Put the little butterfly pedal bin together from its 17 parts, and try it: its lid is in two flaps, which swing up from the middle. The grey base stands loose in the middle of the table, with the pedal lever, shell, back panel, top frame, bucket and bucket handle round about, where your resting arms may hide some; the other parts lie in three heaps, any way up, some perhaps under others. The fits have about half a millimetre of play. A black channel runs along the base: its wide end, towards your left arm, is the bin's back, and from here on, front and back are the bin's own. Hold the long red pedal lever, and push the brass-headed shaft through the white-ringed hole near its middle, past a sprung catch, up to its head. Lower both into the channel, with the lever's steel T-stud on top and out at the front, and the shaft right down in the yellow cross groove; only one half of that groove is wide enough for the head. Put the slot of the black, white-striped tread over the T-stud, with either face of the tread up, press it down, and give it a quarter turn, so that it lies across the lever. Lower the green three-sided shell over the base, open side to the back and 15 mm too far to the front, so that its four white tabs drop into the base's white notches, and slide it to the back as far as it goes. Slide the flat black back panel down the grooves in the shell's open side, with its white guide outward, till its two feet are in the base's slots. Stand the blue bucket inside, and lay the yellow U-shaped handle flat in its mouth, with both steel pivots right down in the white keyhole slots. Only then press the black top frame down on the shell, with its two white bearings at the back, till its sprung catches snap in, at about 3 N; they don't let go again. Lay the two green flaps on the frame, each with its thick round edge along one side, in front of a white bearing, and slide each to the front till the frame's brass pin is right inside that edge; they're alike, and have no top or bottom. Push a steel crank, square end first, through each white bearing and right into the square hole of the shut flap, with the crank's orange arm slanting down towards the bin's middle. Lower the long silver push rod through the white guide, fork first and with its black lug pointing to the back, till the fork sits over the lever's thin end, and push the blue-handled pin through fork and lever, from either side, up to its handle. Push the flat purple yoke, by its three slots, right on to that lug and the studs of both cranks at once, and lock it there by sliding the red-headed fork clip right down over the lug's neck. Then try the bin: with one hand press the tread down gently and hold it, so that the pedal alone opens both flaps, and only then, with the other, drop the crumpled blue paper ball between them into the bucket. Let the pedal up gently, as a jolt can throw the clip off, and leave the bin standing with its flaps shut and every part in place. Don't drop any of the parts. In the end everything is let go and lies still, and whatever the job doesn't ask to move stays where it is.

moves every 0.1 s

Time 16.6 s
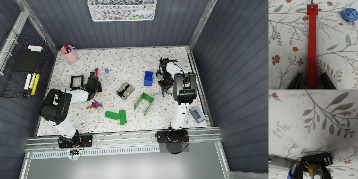C562 R559739376509598483587501550030 L431740386491572569599501512037

hold
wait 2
R500499500500500500477 L500500500499500500472
R500499500500500500477 L500500500500500500472
R500499500500500500490 L500500500500500500486
L500500500500500500495
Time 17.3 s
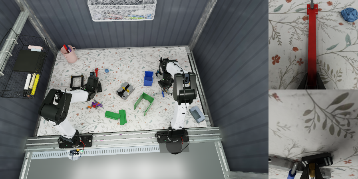C562 R559739376509598483587501550010 L431740386492572569599501512014

L500500500500500500495
L500500500500500500495
R500489500 L501493500
R500479500 L503486500500501500490
R500462500502500500500 L504474499499502501490
R499448501505500500500 L506463498499504501504
R500440497508500500500 L512459497499508501500
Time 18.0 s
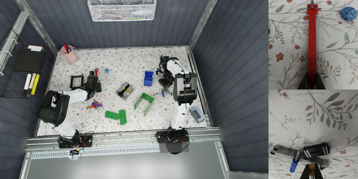C562 R558732376509598483587501550010 L431736385492574566599502510014

R500437494510500500500 L516460496499512501500
R500439491510500500500 L520466493498515502490
R500443489509500500500 L522471489497517502490
R500445487509500500500 L523472487497518502504
R500446485509500500500 L522470487498518502500
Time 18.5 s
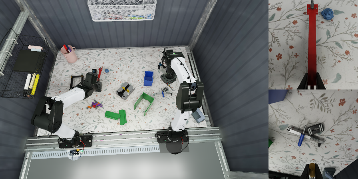C562 R558714374509599493586496550010 L435729382500578563600504495014

R499446482509499500500 L522468487498518502500
R498446480510498500500 L522467486499519501490
R497448479510497500504 L521468485499519501490
R492451477510493500500 L521467481499520501504
R487454475511488500500 L522466478499521501500
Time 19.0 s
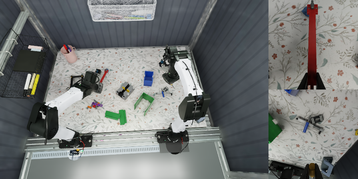C562 R557696367508600503585491552010 L441722376510581557596506474014

R487463479509488500500 L520468481500519500500
R482471482509484499500 L520466477499521500490
R479478486508480498500 L521464472499523500490
R474484488508476498500 L522461466499526500504
R473487488507475498500 L522460461499528499500
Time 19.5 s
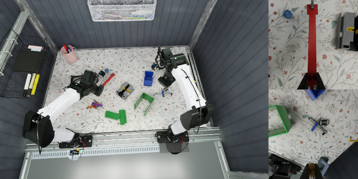C562 R547687359507599513568485571010 L448712366524584549585506448014

R474490488507475498500 L521463460499528499500
R474492489507475498500 L520466458498528498490
R475492488508475498500 L522472460498529498490
R475492489509475499500 L523476462498529497504
R475491489509474499500 L526482467499529496500
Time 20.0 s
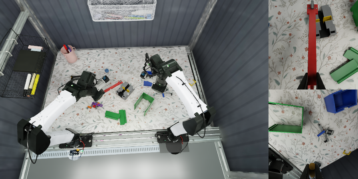C562 R536686352505598519540481589010 L454705353537586535564504423014

R476491489509475499500 L529485470500529495500
R476491488509475499500 L532489474501529494490
R476492487509475500500 L534491477501529493490
R477492486509475501500 L535494480501529493504
R478492485509474501500 L536496481500529492500
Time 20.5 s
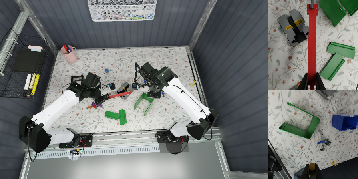C562 R526685344500597525508475597010 L464707345548586518536500407014

R478491484510474501500 L537496481501529491500
R478491484510474501500 L537494481502529489490
R479491484510475502500 L537493480502529487490
R480492483509475502500 L537492480502529486504
R481492482509475502500 L537493479502529486500
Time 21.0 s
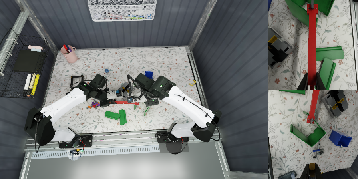C562 R519684336493595529478470593010 L473711339556583502507497400014

R481492481509475502500 L537492477502529485500
R481492481510475503500 L535491477502527485490
R482492481510475503500 L532489478502526484490
R483492480509475504500 L525487484501519486504
R484491480509476504500 L518484490501512489500
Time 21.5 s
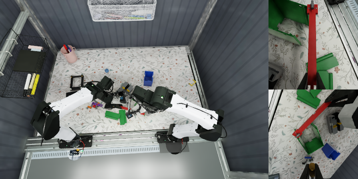C562 R513684324482593532445464575010 L482715333562577484477499403014

R485492479509476504500 L513483494500507491500
R486492478509475504500 L511483495500505493490
R486493478509475505500 L510484494499504493490
R486493478509475505500 L510485494499504494504
R484496478509475506500 L508488495499503495500
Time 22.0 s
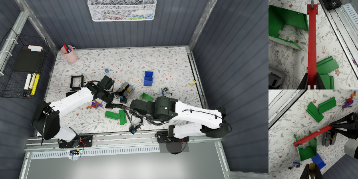C562 R509684313471591531423459549010 L485712332565574483473501404014

R481499478509476506500 L505491496499502497500
R476510483508480506500 L501496497499501498490
R470518488506483506500 L500498498
R470519494505488507500 L499500499499500500504
R468521499504492508500
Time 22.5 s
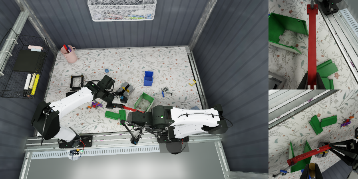C562 R504693306466590528413458528010 L486710331567572481471501404014

R467524503503495509500 L498500500500499501490
R468528506502498509500
R473516506502499509500
R475512506501499510500
R478509507501499510500
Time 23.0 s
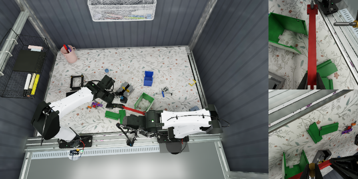C562 R497705307464589529413457524010 L486710331566572481471501404014

R481514507501500508500
R483513506501499507500
R483509505500499507500
R485503505500500507500
R488498507500500507500 L499502501
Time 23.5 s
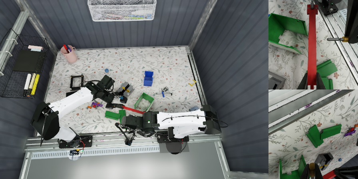C562 R495712308463588529413456524010 L486710331567572481471501404014

R490497508500499507500 L499502501
R493497510500499506500 L499502501
R494496509500499506500
R494494509499498506500
R494494506499498506500
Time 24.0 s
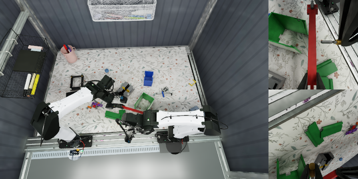C562 R495713312464588530414456525010 L485710331566573481472501404014

R494493504499498506500
R493493500500498506500
R493492500500498506500
R493492501500499507500
R493492501500499506500
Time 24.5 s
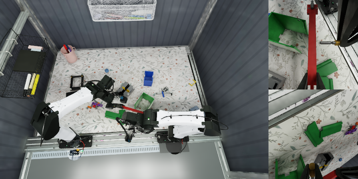C562 R495713312462588529414455524010 L485710331566573482472501404014

R494493501500499506500
R495495500500499504500
R497497500 L500501499500500500504
L500501499500500500490
L500501500500500500495
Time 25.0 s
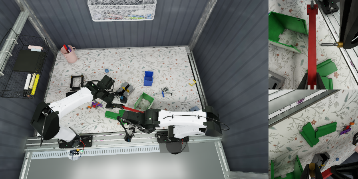C562 R493712312458586529416451523010 L485710331566573481472501404014

L500500500500501500495
L501500500500501500495
hold
R500501503
R500501506500501501500
R500502506
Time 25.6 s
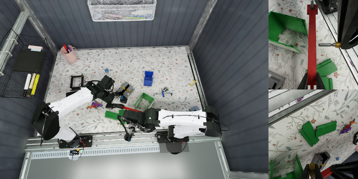C562 R493712313458586529416451524010 L485710331566573481472501404014

R499502503
hold
hold
hold
hold
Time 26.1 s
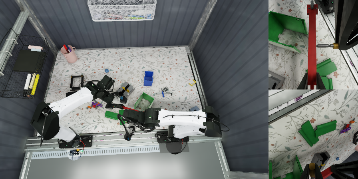C562 R493712314457586529417450524010 L485710331566573481472501404014

hold
hold
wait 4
R501500502
R501500503
R501499505
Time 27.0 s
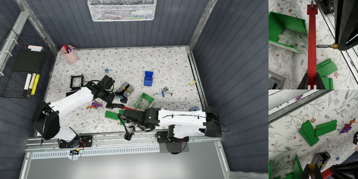C562 R493712315458586529416451524010 L485711331566573481472501404014

R501499505
R501499504
R501499502
hold
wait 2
R502499504500501500508
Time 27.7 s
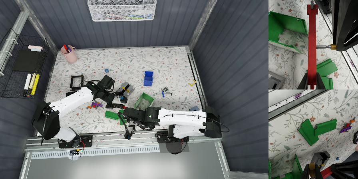C562 R493712316457586529417450524010 L485711331566573481472501404014

R504499507
R504499510
R504500510
R504500511
R504501511
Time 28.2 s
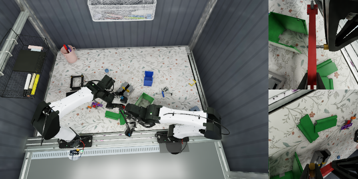C562 R494712319457586529417450525011 L486710331566573481471501404014

R504501508
R503501508
R503501508
R503501508
R502501505
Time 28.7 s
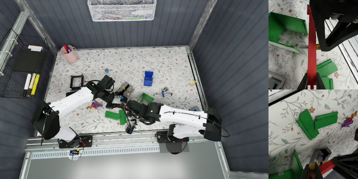C562 R495712322457586528417450525011 L486710331566573481471501404014

R501501502
R501501502
R501501502
R501501502
R501500502
R501500502
hold
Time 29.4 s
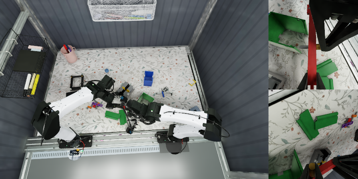C562 R495712322457586528417450524011 L486710331566573481471501404014

R501500501500501500515
R501500501500501500515
R500500500500500500510
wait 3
R501495492
R502489485
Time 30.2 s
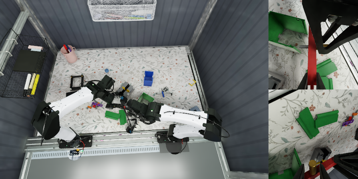C562 R496712322457586529417450525026 L485711331566573481471500404014

R509481480
R514474477499500500500
R524469482
R532469485499504500500
R531478489498505499500
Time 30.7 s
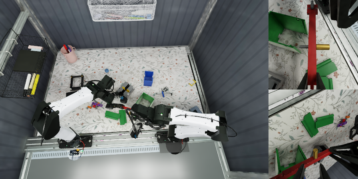C562 R502702315454584529418447523026 L485711331566573481471500404014

R529484495496510499500 L500494507500494502490
R528488502494515500500 L501488513500489504490
R524489508492519502500 L501479522500483507504
R519488511491522504500 L500472529501478510500
R513490513491524506500 L498469531501474511500
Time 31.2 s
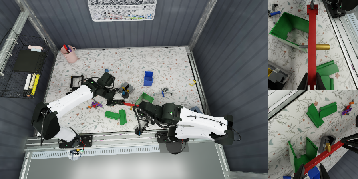C562 R511699318458585532426448542026 L487704336565575489485499401014

R509492513491524506500 L494473530500472512490
R507493514490524507500 L490480528499471512490
R505492515491524508500 L489484528499470512504
R503492515491524509500 L489492530500469510500
R503493513490523510500 L490498532501469509490
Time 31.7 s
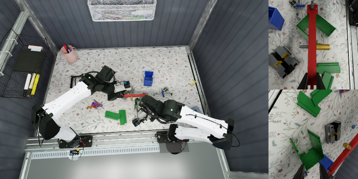C562 R514698324463586536444448565026 L486696344559581504512496401014

R502492514490523511500 L491509534502468508490
R502491514491523511500 L493515538503468506490
R501490514491523512500 L495524540505468504490
R500490515492523512500 L494534540505468503490
R501490515492523512500 L492538538506467502490
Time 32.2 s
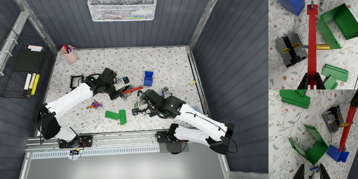C562 R518698331468586539474452584026 L482705352548585521547495412014

R501490516493523513500 L493535539507467500490
R501489516493523513500 L492531539509467498490
R501489517494523514500 L492528540511467496490
R501489517494523514500 L493527534511473496490
R502489517494523514500 L495526530511479497490
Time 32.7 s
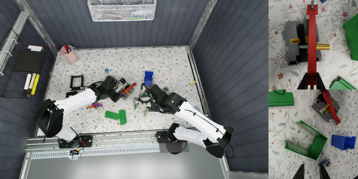C562 R522697337471586542506458591026 L478721358538585535572496431014

R502489517494523514500 L499514526510485497490
R502488517495523514500 L501503523510489498490
R503488517495523515500 L499498519508492500490
R504488518496523515500 L498497516507493501490
R505488518496523515500 L497498514506494501490
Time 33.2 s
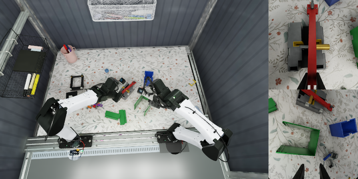C562 R526697344475586544538467586026 L479724361539583541576496435014

R504488518497523514500 L497498513506495501490
R505488518497523515500 L497498512506495501490
R506488518497523515500 L497499508504497502490
R507487518498523515500 L497501505502498502490
R507487518498523515500 L498502502
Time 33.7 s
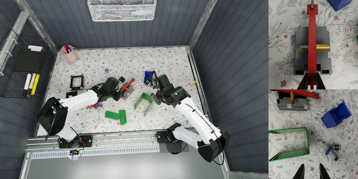C562 R532696349479586547566478571026 L478724364536581546579500439014

R507487518498523515500 L499500500
R508488518499523515500
R503488514500516512500
R502488512500514511500
R502488512500513510500
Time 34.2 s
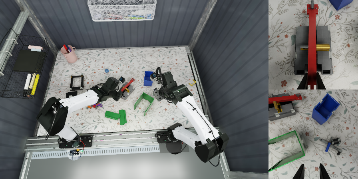C562 R536695353481585548584488553026 L478724364535581546579501439014

R503489513501513510500
R502489511501510509500
R501489510502509508500
R501489510501509508500
R501489511502509508500
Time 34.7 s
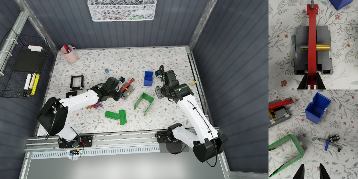C562 R539695356483585549591494541026 L478724364535582546579501439014

R502489512502510508500
R499489510502507507500
R497489509502504506500
R495489508503502505500 L500498501
R495489507503501504500 L501498501
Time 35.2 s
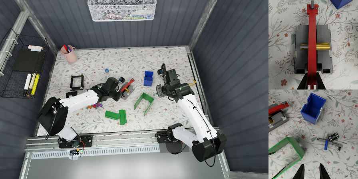C562 R541695357483585550594498535026 L478724364535582546579501439014

R495489507503500503500 L501498501501500499504
R495489506503500503500 L501498501501500499490
R496491506503500503500 L501498501501500499495
R497495504 L501498501501500499495
R499498502 L501498501501500499495
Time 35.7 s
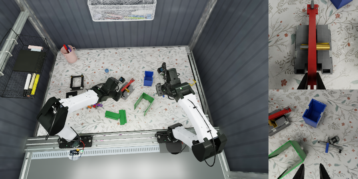C562 R540692358481583552594500534026 L478724364535582546579501439014

L501498501
L501498501
L501498501
hold
hold
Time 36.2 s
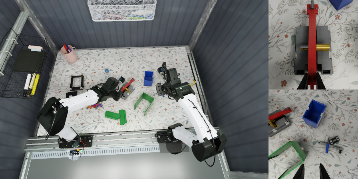C562 R539692358481583552594500534026 L478724364535581546579501439014

hold
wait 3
L499501499
L499502499
L499504499
L500507499
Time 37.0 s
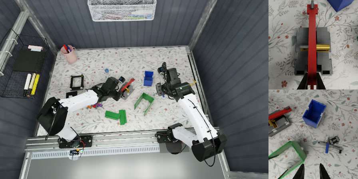C562 R540692358481583552594500534026 L478723364536581547579501439014

L500508499
L500511499498499500490
L501513499
L501514498
L500514498
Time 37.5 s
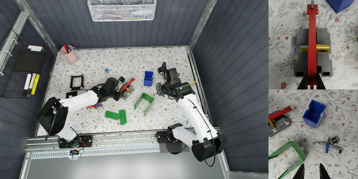C562 R540692358481583552594500534026 L479724364537580548579500439014

L500514497497499501490
L500513497497500501490
L499513497497500501490
L499513497497500502490
L499512497497500502490
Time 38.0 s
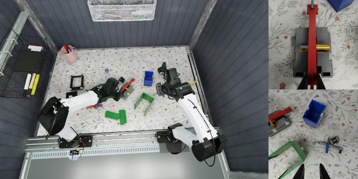C562 R540692358481583552594500534026 L479725364536580547579500439014

L500509498
L500504499
hold
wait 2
L500503500
L500506500
